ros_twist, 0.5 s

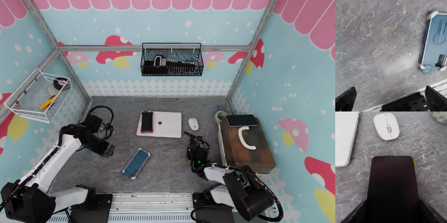R 278 -255 37, 77 -10 -63, -13 -99 1, 75. L 219 256 157, 14 -7 -99, -42 -91 1, 100. Camera -115 -71 896, 63 -1 -78, -1 -100 1

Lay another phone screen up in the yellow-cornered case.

right_twist: {linear: {x: -0.006, y: -0.002, z: 0.008}, angular: {x: 0.01, y: 0.00, z: -0.01}}
right_gripper: {position: 0.064}
left_twist: {linear: {x: 0.000, y: 0.000, z: 0.000}, angular: {x: 0.00, y: 0.00, z: 0.00}}
left_gripper: {position: 0.100}
